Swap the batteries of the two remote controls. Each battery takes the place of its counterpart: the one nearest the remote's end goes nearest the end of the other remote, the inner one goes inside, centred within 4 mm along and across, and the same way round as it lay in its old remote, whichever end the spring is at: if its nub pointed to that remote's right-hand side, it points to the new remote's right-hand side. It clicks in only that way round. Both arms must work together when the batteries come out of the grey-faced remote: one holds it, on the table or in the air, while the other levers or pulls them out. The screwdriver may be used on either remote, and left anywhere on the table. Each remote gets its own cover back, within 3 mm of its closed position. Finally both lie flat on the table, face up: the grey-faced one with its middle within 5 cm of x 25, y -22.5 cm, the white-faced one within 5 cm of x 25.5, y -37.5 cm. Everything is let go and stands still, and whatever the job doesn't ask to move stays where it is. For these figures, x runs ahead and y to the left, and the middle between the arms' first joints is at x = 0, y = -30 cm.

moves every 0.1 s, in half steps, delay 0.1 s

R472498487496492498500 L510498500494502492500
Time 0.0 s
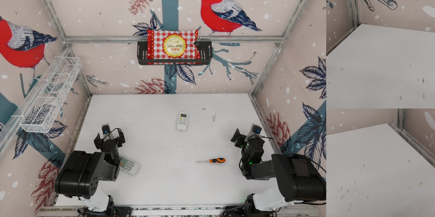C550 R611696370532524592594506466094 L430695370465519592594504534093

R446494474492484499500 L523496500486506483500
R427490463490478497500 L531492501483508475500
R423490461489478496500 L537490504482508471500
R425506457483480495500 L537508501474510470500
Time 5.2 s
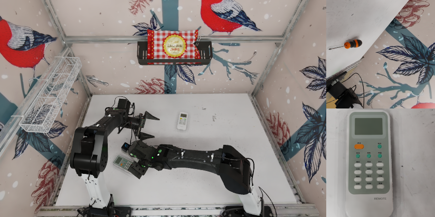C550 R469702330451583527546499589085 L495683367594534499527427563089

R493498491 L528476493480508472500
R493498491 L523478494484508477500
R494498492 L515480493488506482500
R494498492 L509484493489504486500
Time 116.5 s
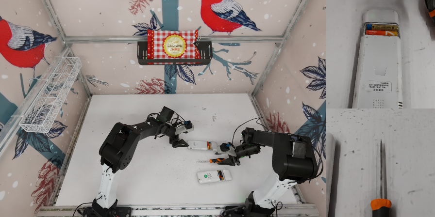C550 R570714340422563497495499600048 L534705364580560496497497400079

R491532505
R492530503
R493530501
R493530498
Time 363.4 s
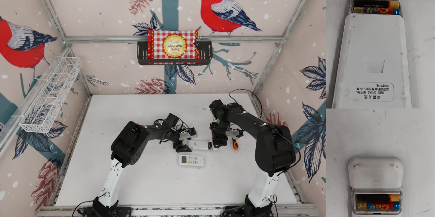C550 R571706363499600499494499400078 L540720363579561491493496400074

R500494500 L524496511
L523500507
L518500506
L512498506
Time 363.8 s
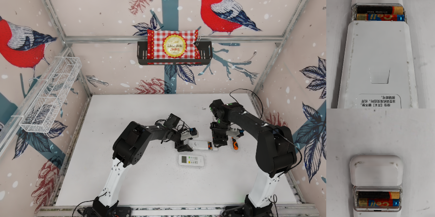C550 R571705363499600499494499400078 L543720364580560492492498400073

L509498505
L508498504
L508498504
L508498504
L508498504
L508498504
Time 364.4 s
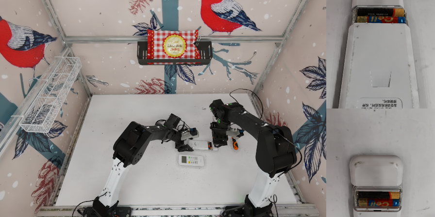C550 R571705363499600499494499400078 L543720364580559492492498400073

L505498503
L504498502
hold
hold
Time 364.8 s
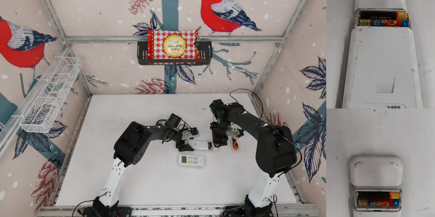C550 R571705363499600499494499400078 L544720365580559492492498400073

hold
L500498500500498500470
L500500500500500500470
L500500500500500500484
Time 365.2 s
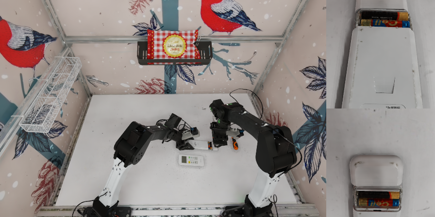C550 R571705363499600499494499400078 L544720365580559493493497400056

L500498500500500500487
L499498498500500500487
L499500498500500500487
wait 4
R506526501
R510546503
R511550501
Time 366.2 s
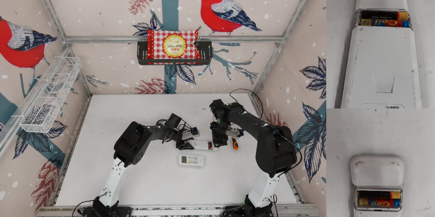C550 R571706363499600500494500400078 L544720365580559493493497400056

R512556498499500498494
R508556501499500498494
R508560501
R507550499
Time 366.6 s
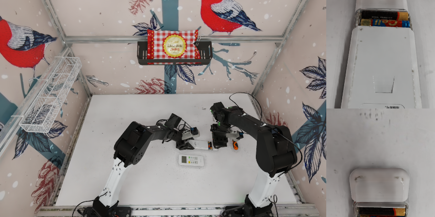C550 R572711363499600501492501400073 L544720365580559493493497400056

R506546498
R505544496
R505546493
R507542492493498498500
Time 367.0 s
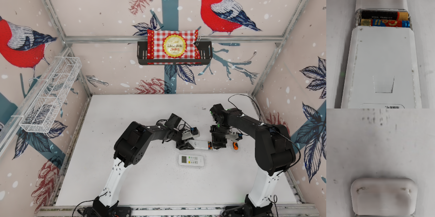C550 R572714364499600502492502400073 L544720365580559493493497400056

R505540491493498498500
R507540492494498499500
R505544491494498499500
R507542489493498498500
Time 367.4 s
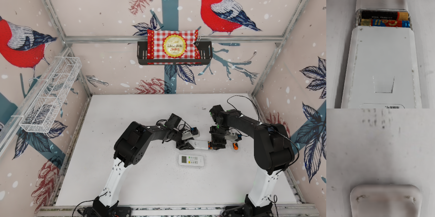C550 R572717364499600502492502400073 L544720365580559493493498400056

R504536489493496498500
R504530489494496499500
R504528489494496499500
R504526486493496498500
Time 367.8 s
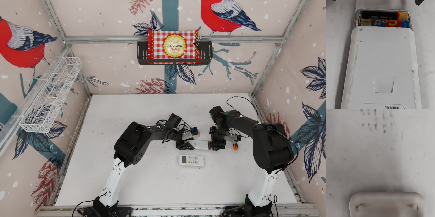C550 R572718364499600503492502400073 L544720365580559493493498400056

R504524489493496498500
R504524489493496498500
R504524489493496498500
R504524489493496498500
R504524489493496498500
R504522489494496499500
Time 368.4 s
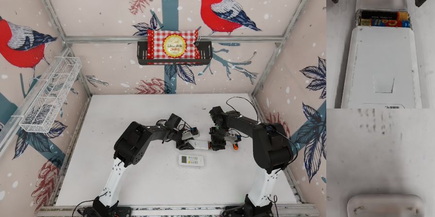C550 R572719364499600502492502400073 L544720365580559493493498400056

R503514490
R502506496
hold
hold
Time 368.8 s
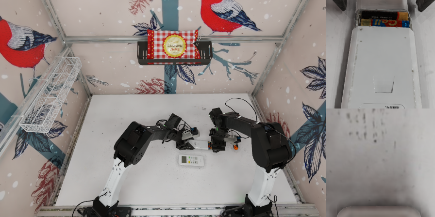C550 R573721363499600500494500400073 L544720365580559493493498400056

hold
R502504499
R502504499
R500504497
R499504498500500500495
R499504498499500498495
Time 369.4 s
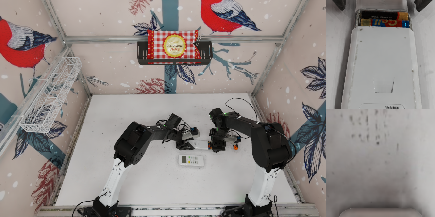C550 R573721363499600500494500400072 L544720365580559493493498400056

R499502498499500498490
R498502497497500500490
R499500498500500500490
R499500498500500500490
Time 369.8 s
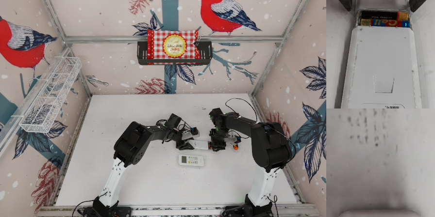C550 R573722363499600500494500400060 L544720365580559493493498400056

R499500498500500500490
R499500498500500500490
R499500498500500500490
R499500498500500500495
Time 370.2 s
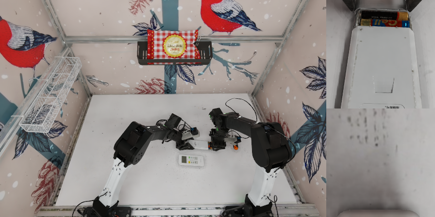C550 R573722363499600500494500400054 L544720365580559493493497400056

R499500498500500500495
R499500498500500500495
R499500498500500500505
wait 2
R499478498
R499454498
R489440499
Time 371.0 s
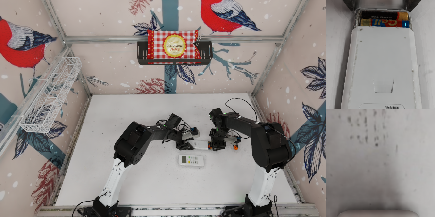C550 R573722362500600499494499400054 L544720365580559493493497400056

R477428503
R476444509
R481466505
R488486502
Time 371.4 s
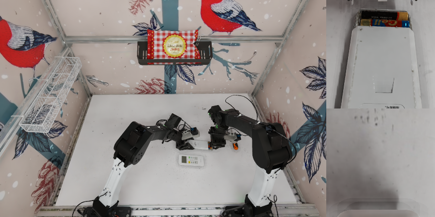C550 R571717363500600499494499400054 L544720365580559493493497400056

R494488502
R492494503
R494500502
R494504502
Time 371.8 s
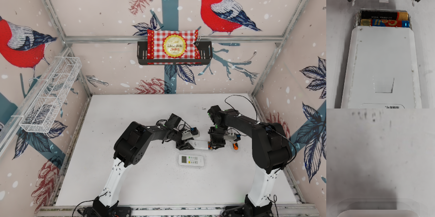C550 R571717363500600499494499400054 L544720365580559493493497400056

R494502502
R494498505
R494494505
R492494503
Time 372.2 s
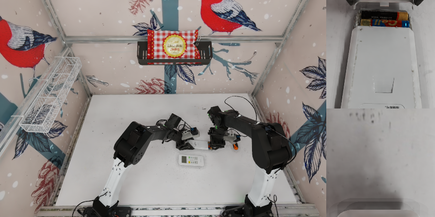C550 R571718363500600499494499400054 L544720365580559493493497400056

R494496502
R495496504
R495494504
R497494502
R497494502
R497496502
R497496502
R495494504
R497496502
R497494502
R497494502
R497494502
R497494502
R497494502
R497496502
R497496502
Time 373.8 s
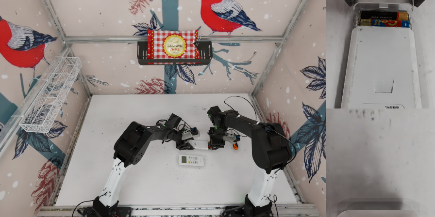C550 R571718363500600499493499400055 L544720365580559493493497400056

R497496502
R498496504
R498496504
R498496504
R498496504
R500498503
R500502503
R501506502
R501510502
R500514500
R502518499
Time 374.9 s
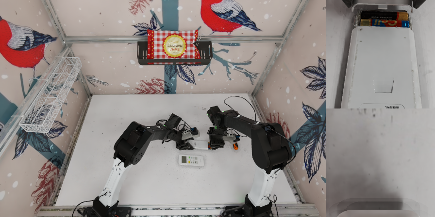C550 R570718363499600501493500400055 L544720365580559493493497400056

R503518495
R503516495
R502514493
R502514493
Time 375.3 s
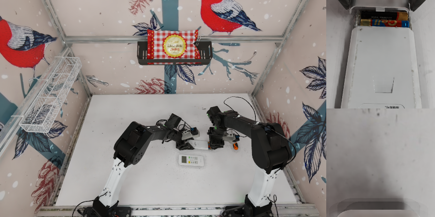C550 R570718364499600501493501400055 L544720365580559493493497400056

R502512493
R504514492
R504512492
R504512492
R504512492
R504512492
R504512492
R503510495
R502510496
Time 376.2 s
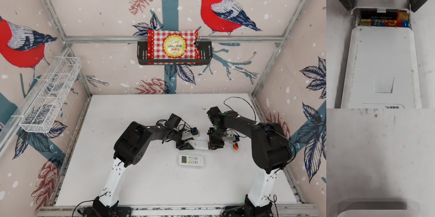C550 R570719363499600501493501400055 L544720365580559493493497400056

R500500500500500500500
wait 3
R500500497
R499498496
R499498493497500500500
R499500493
R499500493
R499500493
R499500493
R499500493
R499500493
R499500493
R499500493
R501500494
hold
hold
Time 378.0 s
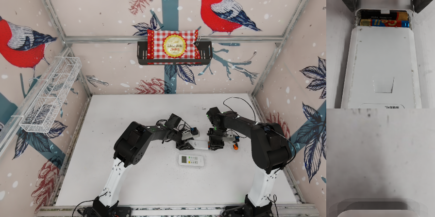C550 R570719362500600500493500400055 L544720365580559493493497400056

R500500500
R500504500
R500506500
R500510500
R500508500
R500508500
R500506500
R500506500
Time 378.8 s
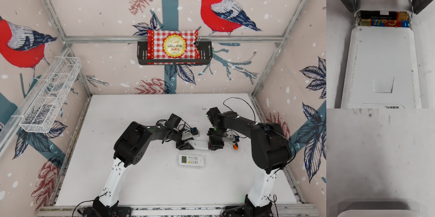C550 R570719362499600500493500400055 L544720365580559493493497400056

R500506500
R500506500
R500506500
R500506500
R500506500
R502504499
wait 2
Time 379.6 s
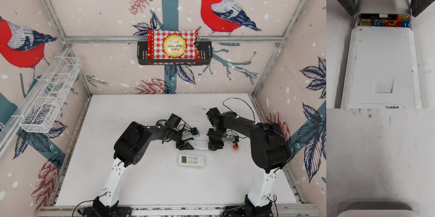C550 R570720362500600500493500400055 L544720365580559493493497400056

hold
R488498502500498503500
R475496504501498507500
R462496507502496509500
R453494509503496510500
R457494511503496510500
R457492511504498512500
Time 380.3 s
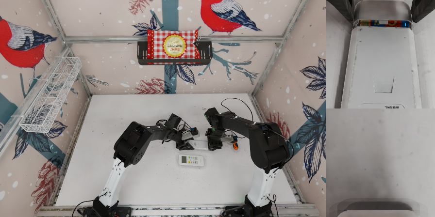C550 R567720363499600501494500400055 L544720364580559492492497400056

R456492512503498513500
R450492514504496515500
R453492514504496515500
R448490515505496516500
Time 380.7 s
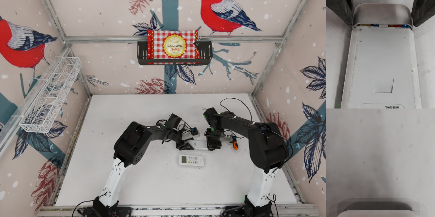C550 R567720363499600500494500400055 L544720364580559492492497400056

R443490515506496518500
R440490517505494519500
R438488518506494521500
R438488518506492521500
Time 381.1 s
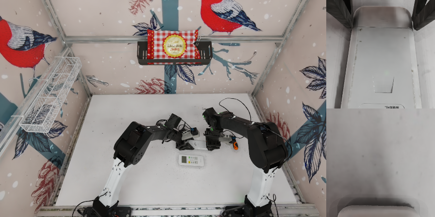C550 R566720363499600500493500400055 L544720364580559492492497400056

R438488518508492519500
R438488518508492519500
R438488518508492519500
R438488518507492522500
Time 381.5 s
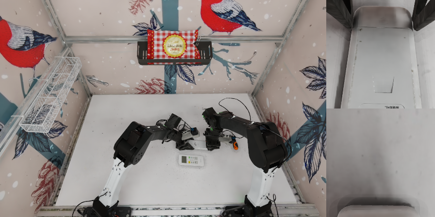C550 R566720363500600500492500400055 L544720364580559492492497400056

R438488518507490522500
R438488518507490522500
R438488518507490522500
R438488518507490522500
R467492510504494512500
R498496504500498500500
R501496502
R500496503500498500521
R498496501500498500521
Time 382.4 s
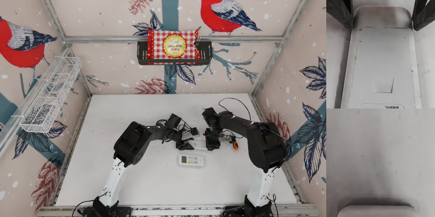C550 R566720363500600500492500400058 L544720364580559492492497400056

R497496502500498500514
R498494504
R497494505
R497494505
